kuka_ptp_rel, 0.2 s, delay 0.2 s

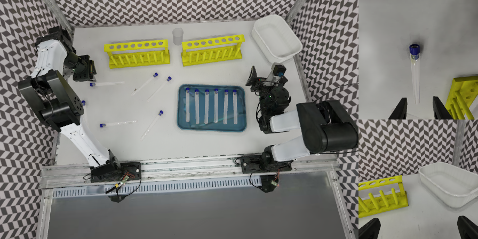R joints 3 91 10 76 10 5, 361 -319 139, 99 -13 -10, -14 -99 -7, 92. L joints 17 120 99 -65 10 -74, 406 402 79, 10 -15 -98, 100 3 10, 33. Camera -46 52 836, 30 -2 -95, -6 -100 0

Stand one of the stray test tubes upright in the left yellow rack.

L: PTP_REL {A1 -0.21, A2 3.47, A3 0.13, A4 0.80, A5 -0.25, A6 0.18}
L: GRIP(42.2)
